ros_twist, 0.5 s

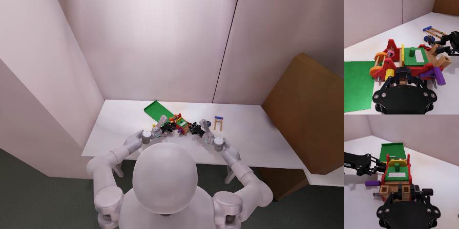R 604 -130 80, 71 67 -21, 68 -73 0, 18. L 628 0 66, 65 -71 -27, -73 -68 -1, 16. Camera -122 -31 1109, 63 4 -78, 4 -100 -1

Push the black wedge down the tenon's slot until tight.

right_twist: {linear: {x: 0.000, y: 0.000, z: 0.000}, angular: {x: 0.00, y: 0.00, z: 0.00}}
right_gripper: {position: 0.004}
left_twist: {linear: {x: 0.000, y: 0.000, z: -0.009}, angular: {x: -0.04, y: -0.04, z: 0.00}}
left_gripper: {position: 0.001}
